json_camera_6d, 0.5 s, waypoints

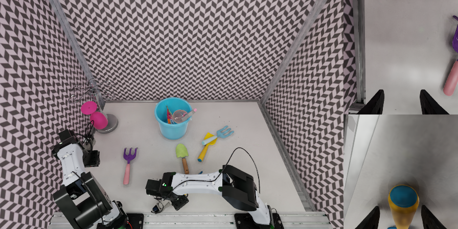R 32 397 801, 19 55 82, -54 -63 55, 58. L -380 232 805, -3 46 89, 99 -8 7, 51. Camera 884, -1 -64 -77
{"right": {"position": [0.032, 0.397, 0.801], "rotation": [-0.817, 0.548, -0.178, -0.544, -0.633, 0.551], "gripper": 0.058}, "left": {"position": [-0.380, 0.232, 0.805], "rotation": [-0.109, -0.883, 0.457, 0.994, -0.084, 0.074], "gripper": 0.051}}

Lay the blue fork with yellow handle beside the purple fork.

{"right": {"position": [0.034, 0.399, 0.802], "rotation": [-0.818, 0.547, -0.178, -0.543, -0.632, 0.553], "gripper": 0.058}, "left": {"position": [-0.385, 0.220, 0.805], "rotation": [-0.078, -0.902, 0.425, 0.997, -0.068, 0.038], "gripper": 0.051}}
